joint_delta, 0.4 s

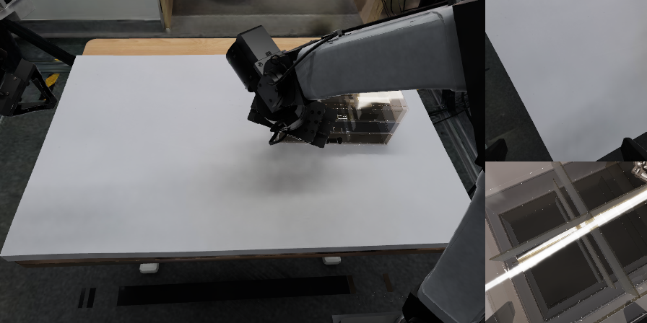R joints 31 103 62 -29 33 55, 368 -193 66, 52 -32 -79, -50 -86 2, 94. L joints -14 76 71 -57 8 13, 303 208 213, 42 -24 -88, -50 -87 0, 95. Camera -51 -58 534, 57 -5 -82, -6 -100 3

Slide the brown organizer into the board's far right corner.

R410505522558501397501
